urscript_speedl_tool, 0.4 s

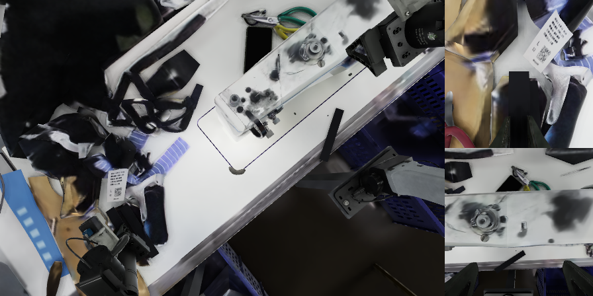R 253 461 242, -27 90 35, 79 0 61, 92. L -240 700 -119, -31 80 51, 84 -3 55, 19. Camera 773, 0 99 11, 100 0 0

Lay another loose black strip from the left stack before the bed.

speedl(in_tool([0.000, 0.000, 0.000, 0.00, 0.00, 0.00]), a=5) # right
rq_move(0) # right
speedl(in_tool([0.036, 0.012, -0.050, 0.00, -0.01, 0.02]), a=5) # left
rq_move(218) # left
